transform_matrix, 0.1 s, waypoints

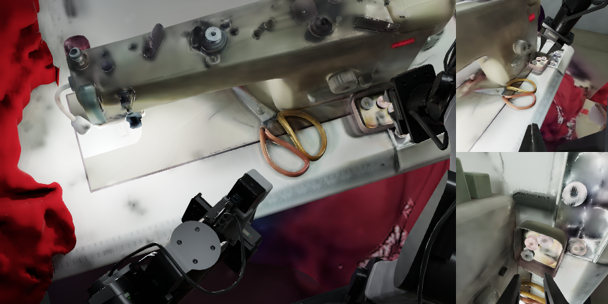R 279 -394 64, 40 11 -91, -91 -7 -41, 26. L 182 -127 163, 44 -79 -42, -87 -49 0, 0. Camera 19 -36 989, 27 -9 -96, -30 -95 0
right matrix: 0.115 -0.910 0.398 0.279 -0.991 -0.075 0.115 -0.394 -0.075 -0.407 -0.910 0.064; gripper: 0.026
left matrix: 0.204 -0.872 0.444 0.182 -0.368 -0.489 -0.791 -0.127 0.907 -0.002 -0.421 0.163; gripper: 0.000

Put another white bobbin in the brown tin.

right matrix: 0.035 -0.984 0.175 0.270 -0.999 -0.030 0.033 -0.448 -0.028 -0.176 -0.984 0.075
left matrix: 0.205 -0.870 0.448 0.182 -0.371 -0.492 -0.787 -0.127 0.906 -0.005 -0.424 0.163
